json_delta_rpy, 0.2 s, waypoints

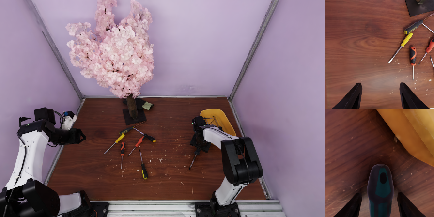R 321 -272 17, 21 -13 -97, -50 -86 1, 52. L 273 363 191, 42 -16 -89, -1 -98 18, 55. Camera -125 -54 860, 66 0 -75, 0 -100 0

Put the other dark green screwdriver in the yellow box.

{"right": {"position": {"x": 0.8, "y": -0.2, "z": -0.2}, "rotation": {"roll": 0.0, "pitch": -0.2, "yaw": -0.1}, "grip": 0.00}, "left": {"position": {"x": -0.3, "y": -0.2, "z": -0.3}, "rotation": {"roll": 0.1, "pitch": 0.1, "yaw": 0.4}, "grip": 0.64}}
